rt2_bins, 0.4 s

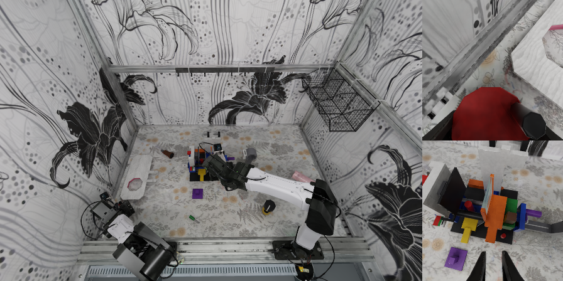R 303 27 192, 70 15 -69, 21 -98 -1, 21. L 156 493 36, 47 38 -80, 63 -78 0, 74. Camera -129 58 895, 64 0 -77, -1 -100 -1

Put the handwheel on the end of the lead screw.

0 134 161 119 136 114 168 199 135 125 170 116 130 127 166
